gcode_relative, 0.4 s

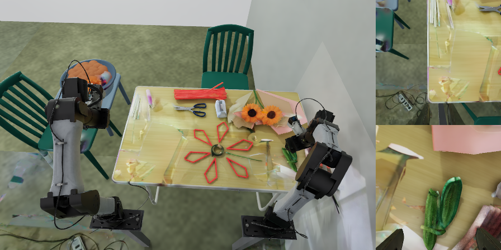R 346 -462 98, 30 3 -95, 36 -93 8, 80. L 274 339 331, 48 -3 -87, -1 -100 2, 21. Camera -185 1 985, 57 3 -82, 5 -100 -1

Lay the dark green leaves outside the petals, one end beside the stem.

T1 G91 G1 X4.7 Y-11.1 Z-14.4 A-0.2 B-1.6 C-6.1 S80.8
T2 G91 G1 X0.0 Y0.0 Z0.0 A0.0 B0.0 C0.0 S21.9
